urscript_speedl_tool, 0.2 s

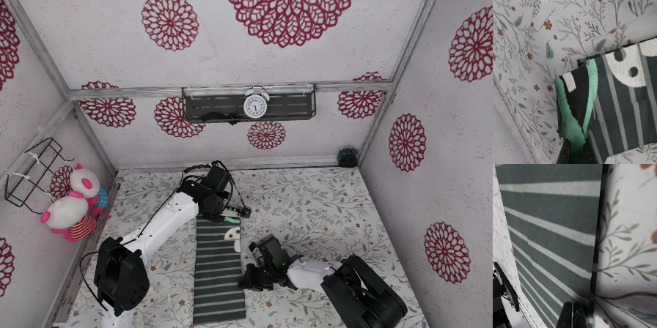R -32 868 283, -72 69 -4, 68 73 8, 3. L -97 749 495, 16 90 41, -26 44 -86, 11. Camera 887, -1 72 69, 100 2 0

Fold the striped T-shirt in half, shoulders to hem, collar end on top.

speedl(in_tool([0.000, 0.000, 0.000, 0.00, 0.00, 0.00]), a=5) # right
rq_move(248) # right
speedl(in_tool([0.029, 0.025, -0.091, 0.08, -0.16, 0.00]), a=5) # left
rq_move(255) # left
